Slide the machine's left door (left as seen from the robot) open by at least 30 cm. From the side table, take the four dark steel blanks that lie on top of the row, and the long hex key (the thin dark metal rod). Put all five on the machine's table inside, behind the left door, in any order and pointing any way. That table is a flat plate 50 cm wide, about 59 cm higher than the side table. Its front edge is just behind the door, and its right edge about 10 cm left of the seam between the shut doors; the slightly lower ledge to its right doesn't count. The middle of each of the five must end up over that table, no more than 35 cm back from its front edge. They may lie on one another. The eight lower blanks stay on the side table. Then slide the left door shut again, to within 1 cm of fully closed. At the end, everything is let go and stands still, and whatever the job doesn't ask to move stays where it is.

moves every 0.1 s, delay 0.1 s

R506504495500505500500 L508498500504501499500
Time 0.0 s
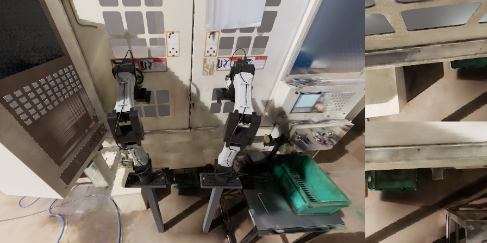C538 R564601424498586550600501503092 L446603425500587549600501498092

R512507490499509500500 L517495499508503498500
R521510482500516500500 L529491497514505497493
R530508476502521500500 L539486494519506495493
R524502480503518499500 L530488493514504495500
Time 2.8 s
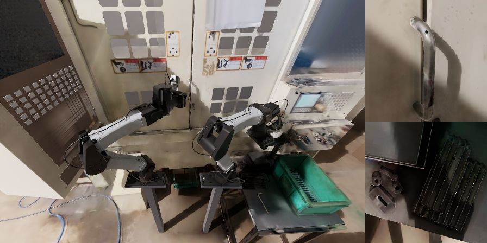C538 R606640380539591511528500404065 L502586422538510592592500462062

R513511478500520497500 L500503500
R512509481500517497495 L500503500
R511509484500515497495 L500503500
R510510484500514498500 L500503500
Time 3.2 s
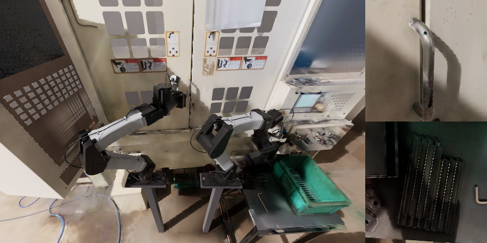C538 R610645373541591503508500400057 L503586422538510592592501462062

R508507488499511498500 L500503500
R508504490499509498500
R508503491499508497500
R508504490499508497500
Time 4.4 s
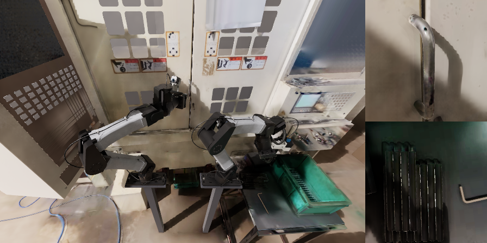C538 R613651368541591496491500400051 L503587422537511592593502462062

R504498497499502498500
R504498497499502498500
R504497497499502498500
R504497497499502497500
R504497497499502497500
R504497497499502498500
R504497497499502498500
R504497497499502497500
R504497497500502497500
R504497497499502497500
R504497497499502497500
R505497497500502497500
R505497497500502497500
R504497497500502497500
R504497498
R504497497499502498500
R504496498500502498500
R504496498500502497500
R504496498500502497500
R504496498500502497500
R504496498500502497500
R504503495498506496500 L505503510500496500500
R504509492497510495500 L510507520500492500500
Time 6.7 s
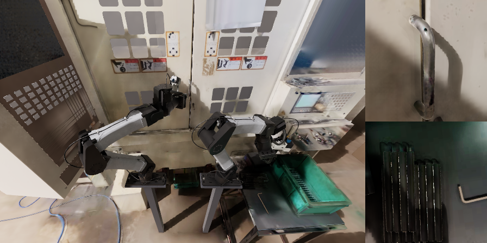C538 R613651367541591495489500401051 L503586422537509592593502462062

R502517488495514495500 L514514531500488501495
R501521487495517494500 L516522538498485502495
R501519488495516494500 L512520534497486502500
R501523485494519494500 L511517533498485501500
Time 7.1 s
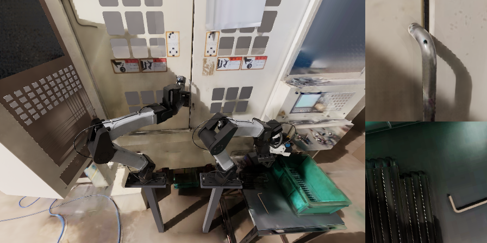C538 R614657365545588487476497403051 L509590432528509596596503472058

R502526483493522493500 L511508534500484499500
R501520486494518495500 L507501525501487498500
R500520484493520494500 L505498524501489498500
R503522484493522491500 L505493526502489497500
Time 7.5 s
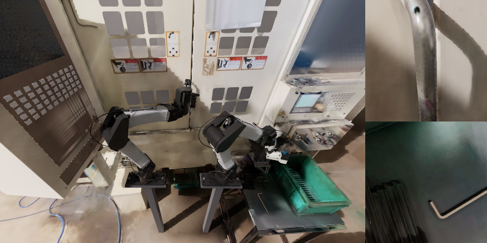C538 R614665361545585474459493409051 L513598441516512598599505484058

R501529481492524491500 L505493531502491497494
R499531479491526490500 L503497531501494498494
R500529479491527489500 L498494526501496498500
R500528480491527488500 L498490521501497497500
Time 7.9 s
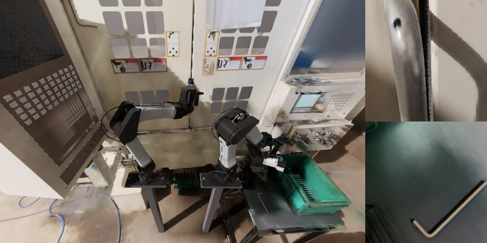C538 R614676356543580458439491421051 L515599449509511599599505490052

R501527480491527488500 L500490514502499497483
R501527480491527487500 L501490510502500497483
R503526482492526486500 L502492508501500498477
R509524485492526484500 L502494507500500498484
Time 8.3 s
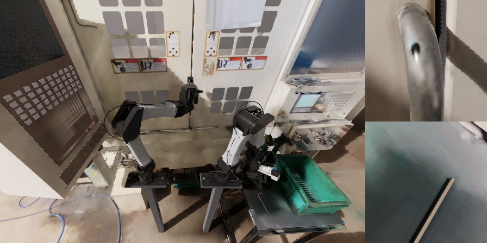C538 R612688350533572439420487441051 L514598451507510599600504493031

R512523487492525483500 L502493507500500498473
R512522488493522484500 L502493507501500498480
R510513490495516486500 L501493507501500499489
R510511492495512489500 L501493507501500500489
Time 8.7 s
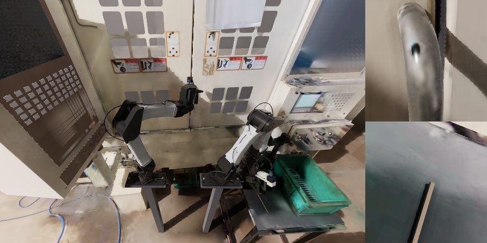C538 R612698346523564427408490462051 L515598452507510599600502493012

R510511494495509491500 L501494507501500500489
R509512494495508493500 L501494507
R506508495496506494500 L501494507
R507506496496505495500 L501494507
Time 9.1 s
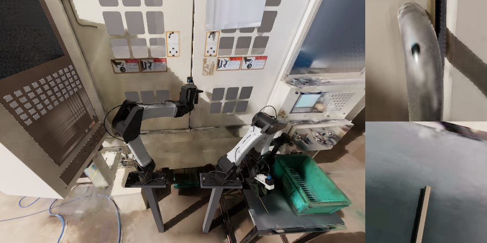C538 R613703344520561423404495471051 L515598452507510599600502493012

R507505496496503495500 L501494507
R506506496496503496500 L501494507
R505506495495503497500 L501494507
R506504497496502497500 L501494507
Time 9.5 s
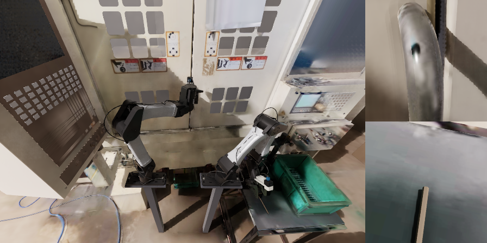C538 R613705344518559421403497475051 L515598452507510599600502493012

R505503497496502498500 L501494507
R504504496496502498500 L501494507
R504503496497501499500 L501493507
R503501496497501499500 L501494507
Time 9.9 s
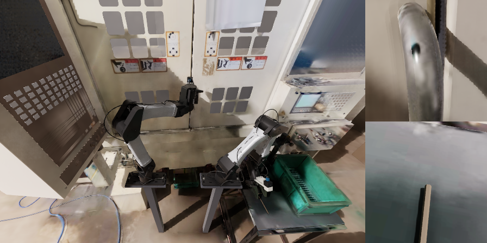C538 R614707343517557420403498478051 L515598452507510599600502493012

R504499498497500499500 L501493507
R504499498497500499500 L501494507
R504499498 L501494507
R504499498 L501494507
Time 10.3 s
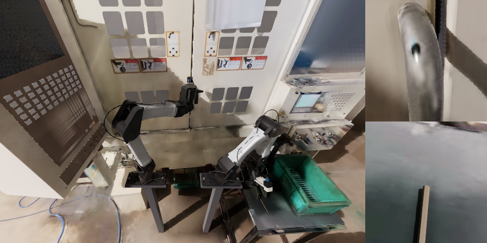C538 R614708343517557420402499479051 L515598452507510599600502493012

R503499498 L501494507
R503499498 L500494507
R503499498 L501494507
R503499498 L501494507
R503499498 L501494507
R503499498 L501493507
R503499498 L501494507
R502499498 L501493507
R501499498 L501494507
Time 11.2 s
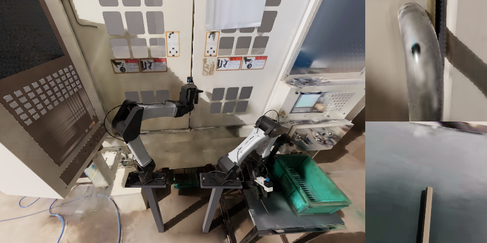C538 R615708343517556419402498478051 L515598452507510599600502493012

L501494507
L501494507
L501494507
R501502500 L501494507
R503505500 L501494507
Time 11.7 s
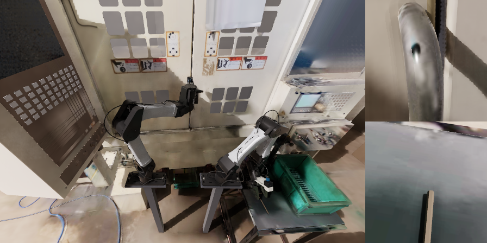C538 R615707343517555418402498478051 L515598452507510599600502493012

R503505501 L501494507
R503506501 L501494507
R504507501 L501494507
R503509501 L501494507
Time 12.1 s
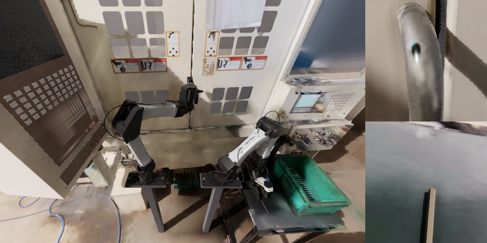C538 R615709342517555418402498479051 L515598452507510599600502493012

R502510502 L501494507
R501511502 L501494507
R501511503 L501493507
R500513504 L501494507
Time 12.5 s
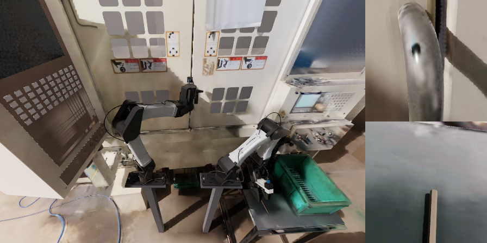C538 R616711341515555418402499481051 L515598452507510599600502493012

R500512505 L501493507
R500512506500497501500 L501494507
R500513507500496501500 L501494507
R499514508501496502500 L501494507
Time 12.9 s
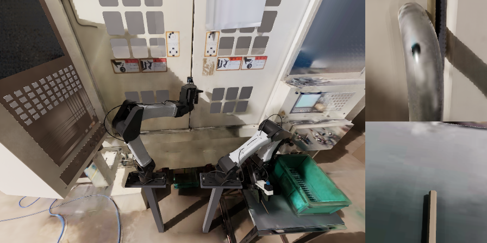C538 R616712340515553417402500482051 L515598452507510599600502493012

R500500500500500500500 L501494507
R500500500500500500500 L501494507
R501501501 L501494507
R501501502 L501494507
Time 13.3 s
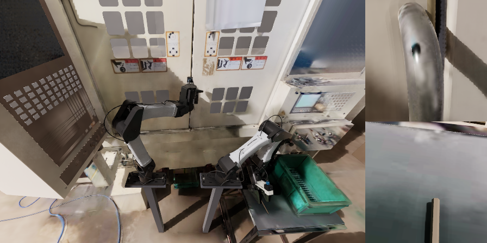C538 R617712339516551415402500481051 L515598452507510599600502493012

R501502503501499500479 L501494507
R501503503501499500479 L501494507
R501503503502499500460 L501494507
R501503503502499500470 L501494507
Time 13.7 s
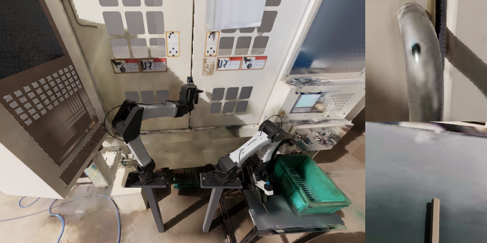C538 R617712339516551415402500481020 L515598452507510599600502493012

R500502503501499500491 L501494507
R500502503 L501494507
R500503503 L500494507
R500503502 L501494507
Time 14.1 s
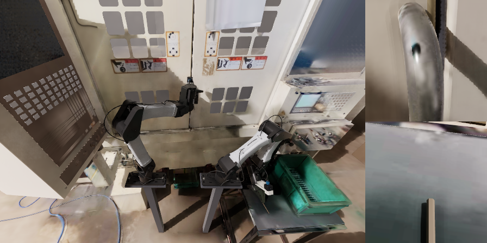C538 R617712339516551415402500481004 L515598452507510599600502493012

R500490502 L489495505501497501490
R500477503 L477496504501493501490
R501463503505495500497 L463498502501491501490
R506454505509492498497 L450499501500489501490
R507457505510490500497 L442500500500487501490
R504460505511486503497 L430499498500483501490
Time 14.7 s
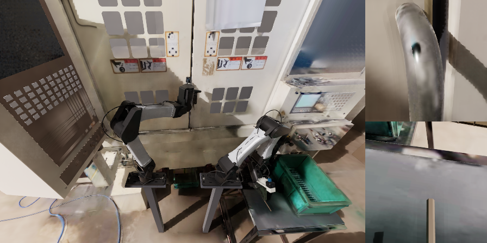C538 R616701339520553418403502477004 L513598451512510599599502488012

R501462504512482505497 L422500497500481501490
R500470504510483506497 L429500498500481501490
R500470509509481507497 L428500497500481501490
R498469514509479508497 L428500497500482501490
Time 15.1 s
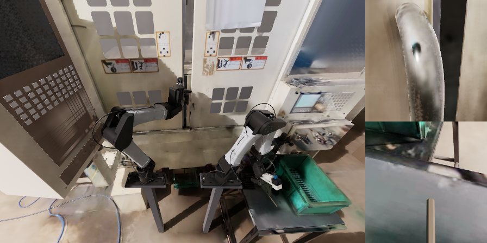C538 R617689339531561427406506466004 L501598450511510599599502489012

R498471514509481506497 L434500498500483501490
R499471519508480505497 L432500497500482501490
R495472522507479506497 L432500497500482501490
R495472523507480504497 L433500497500482501490
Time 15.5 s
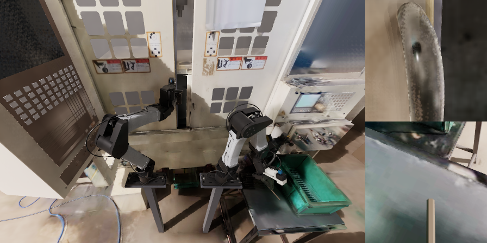C538 R617678342539567437413505451004 L491598449510510599599502490012

R498470529508479502497 L431500497500482500490
R497469531507479502497 L431500497500482500490
R500466535508479501497 L431500496500482500490
R504462538508479498497 L431500496500482500490
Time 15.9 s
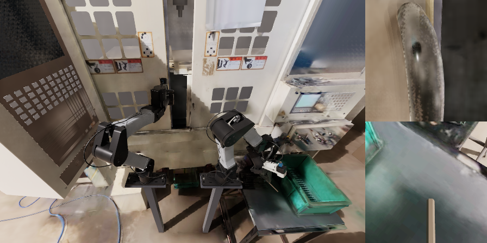C538 R613669347545572447423503437004 L480598448510510599599502490012

R504460540508479498497 L431500496500481500490
R502460539508479498497 L431500496499481500490
R503470531507485498497 L441500497499481500490
R501471531507485498497 L440500497500481500490
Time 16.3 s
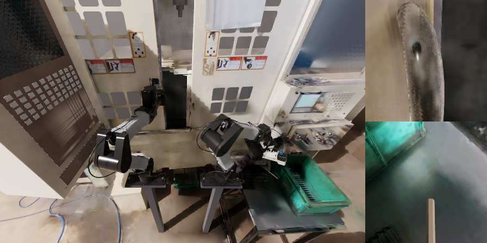C538 R613658356554574460435505424004 L470598447510510599600502490012

R497469533506483499497 L438500497500481500490
R496462538508481497497 L435500496500482500490
R499468531508485496497 L441500496500482500490
R497470530507485497497 L440500496500481500490
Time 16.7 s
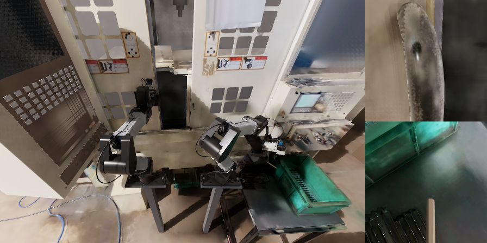C538 R611649364559575470447508415004 L461598446509510599600502491012

R492469532506483499497 L439500496499482500490
R491463537507480498497 L435500495499482499490
R489460539508480497497 L432500495499482499490
R487461538507479497497 L432500495499482499490
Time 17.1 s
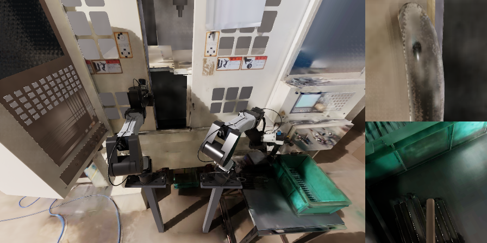C538 R609641373563575481461510409004 L453598445508509599600502492012

R486463537507480497497 L434500495499481499490
R484464536507480497497 L436500495499482499490
R482464535507479497497 L438500495499482499490
R481465533506480497497 L441500495499482499490
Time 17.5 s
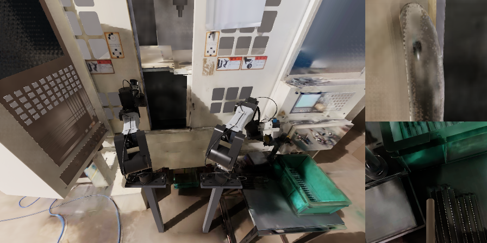C538 R605631383567574496480513403004 L442598444507509599600502493012

R479465533506480497497 L443500495499482499490
R478465533506480496497 L445500495498482499490
R479468531505481496497 L447500495498483499490
R479469530504481496497 L450500496498483499490
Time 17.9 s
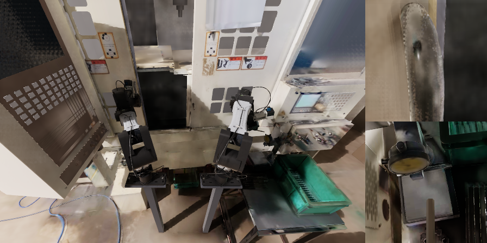C538 R599621394568572513500518402004 L436598444506508599600502493012

R478469529503481495497 L452500496498483499490
R478469527503482495497 L455499496499482499490
R477469527503482495497 L458500496499482499490
R477468527504482495497 L461500496498482499490
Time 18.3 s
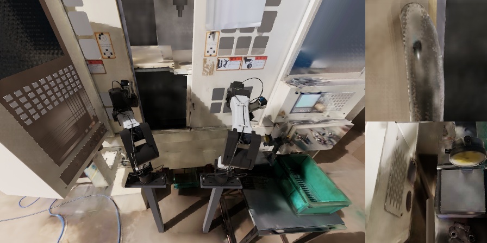C538 R592613403567569528519520404004 L432598443506508599600502493012

R477470526504482495497 L461500497498482499490
R476470525504481494497 L461499497499482499490
R474469525504480494497 L461500497498482499490
R475469523504482494497 L461500497498482499490
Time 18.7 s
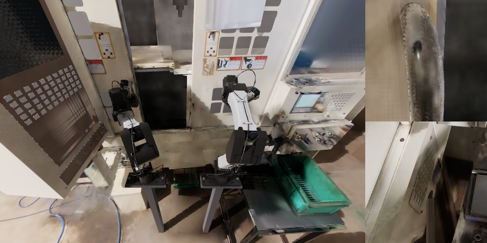C538 R585606412564565541537521409004 L432598443506508599600502493012

R474468523505481494497 L461500497498482499490
R471467523505480494497 L461500497499482499490
R474470520505482495497 L461500497498482499490
R472470519506481495497 L461500497498482499490
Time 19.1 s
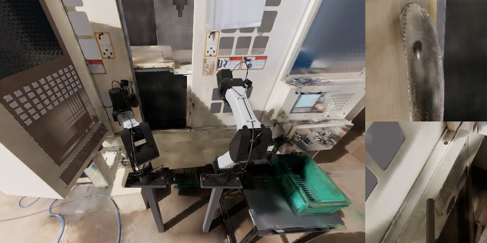C538 R577598419558561554554521419004 L432598443506508599600502493012

R469469518506479494497 L461500497498482499490
R471471515505481495497 L461499497499482499490
R469471514506480495497 L461500497498482499490
R465470514507479495497 L461500497498482499490
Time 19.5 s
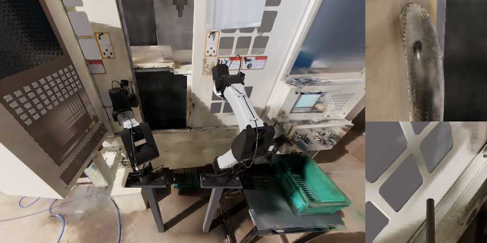C538 R569591425550556566568521430004 L432598443506508599600502493012

R468474511506481496497 L461500497499482499490
R466473510506480495497 L461500497498482499490
R462471510507478495497 L461500497498482499490
R466474508506480496497 L461500497498482499490
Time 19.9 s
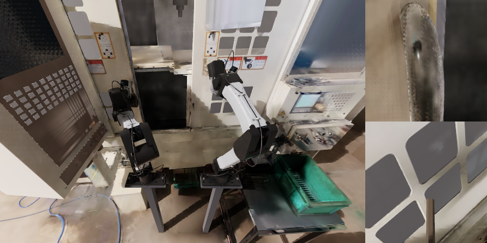C538 R560585429541549577580520444004 L432598443506508599600502493012

R464474505506479496497 L461500497499482499490
R459473504507477496497 L461500497498482499490
R463475503507479497497 L461500497498482499490
R462474502507478496497 L461500497498482499490
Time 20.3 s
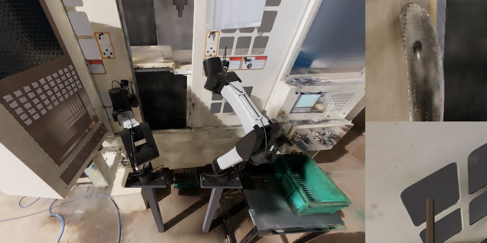C538 R551580432530544585589519458004 L432598443506508599600502493012

R458472501508476496497 L461500497498482499490
R462474500507479497497 L461499497499482499490
R461474500507478496497 L461500497499482499490
R457472501508476496497 L461500497498482499490
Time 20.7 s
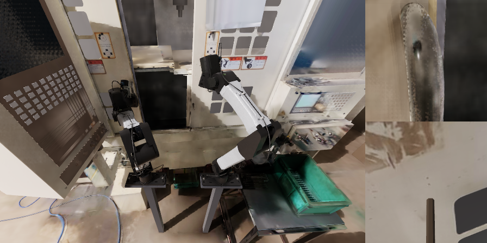C538 R541574433517538591595517476004 L432598443506508599600502493012

R461475499508478497497 L461500496498482499490
R459474498508477496497 L461500497498482499490
R456472499509476496497 L461500497498482499490
R459474498508478497497 L461500497498482499490
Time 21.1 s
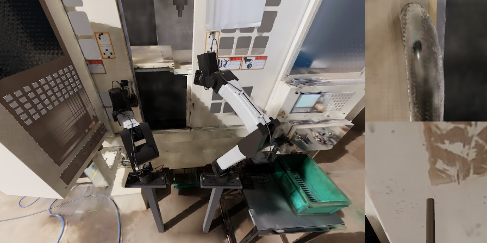C538 R530568436501531595599514495004 L432598443506508599600502493012

R457475498508477496497 L461500497499482499490
R454473498509475497497 L461499497499482499490
R458473497509477498497 L461500497498482499490
R455474496509476497497 L461500497498482499490
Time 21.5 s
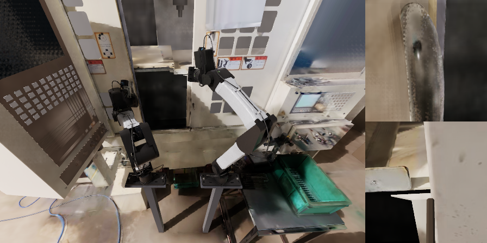C538 R519564438485526595599510512004 L432598443506508599600502493012

R452473496510475498497 L461499497499482499490
R454473496510476498497 L461500497499482499490
R454476496510477498497 L461500497498482499490
R455476495510478499497 L461500497498482499490
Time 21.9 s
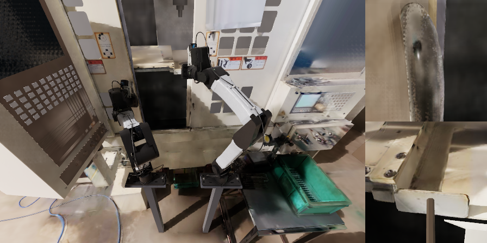C538 R508560441470521593596507529004 L432598443506508599600502493012

R458477494510479500497 L461500497498482499490
R467480492508482500497 L461500497498482499490
R472480490508484500497 L461500497499482499490
R474479490508485501497 L461499497499482499490
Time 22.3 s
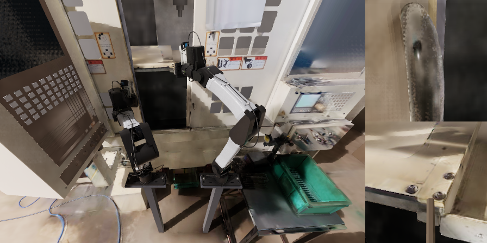C538 R498558444459517590591504541004 L432598443506508599600502493012

R475479490508486501497 L461500497498482499490
R477480490507487501497 L461500497498482499490
R479481489507488501497 L461500497498482499490
R482481488507489502497 L461500497499482499490
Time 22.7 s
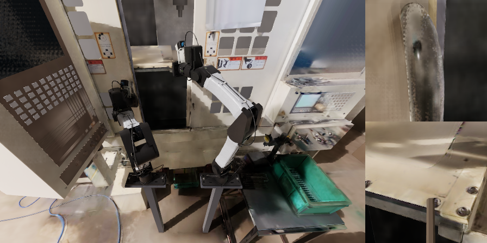C538 R493557445453515587588502547004 L432598443506508599600502493012

R483481488506489502497 L461500497499482499490
R483481489506489502497 L461500497498482499490
R482482490506489501497 L461500497498482499490
R485483489506490501497 L461500497498482499490
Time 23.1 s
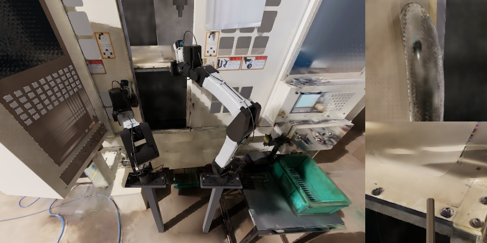C538 R491556445450513586586502550004 L432598443506508599600502493012

R488482487506491502497 L461500497498482499490
R490482487506492502497 L461499497499482499490
R491483487505493502497 L461500497498482499490
R491483487505493502497 L461500497498482499490
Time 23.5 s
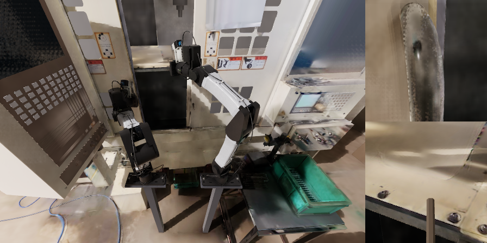C538 R489556445448512585585501552004 L432598443506508599600502493012

R491483487505493502497 L461500497499482499490
R491484487505493502497 L461500497499482499490
R492483487505493502497 L461500497498482499490
R492484487505493502497 L461500497498482499490
R492484487505493501497 L461500497499482499490
R492484487505493501497 L461500497499482499490
R492484487505493502497 L461500497498482499490
R492484487505493502497 L461500496498482499490
R492484487504493502497 L461500497498482499490
R492484487504493502497 L461500497499482499490
R492484487505493502497 L461500497498482499490
R492484487505493502497 L461500497498482499490
R492484487504493502497 L461500497498482499490
R492484487504493502497 L461500497498482499490
R492484487504493502497 L461500497498482499490
R492484487504493502497 L461500497498482499490
R492484487504493502497 L461500497499482499490
R492485487504493502497 L461499497499482499490
R492485487504493502497 L461500497498482499490
R493487489504494501497 L461500497498482499490
R494487490504495501497 L461500497498482499490
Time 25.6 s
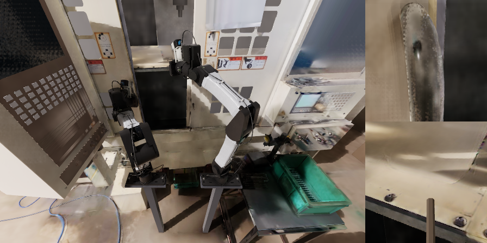C538 R489555445447511584584501554004 L432598443506508599600502493012

R495487490504495501497 L461500497498482499490
R495488491504495501497 L461499497499482499490
R495488491504495501497 L461500497499482499490
R495489491503496501497 L461500497498482499490
R496488491503496501497 L461500497498482499490
R496488491504496501497 L461500496499482499490
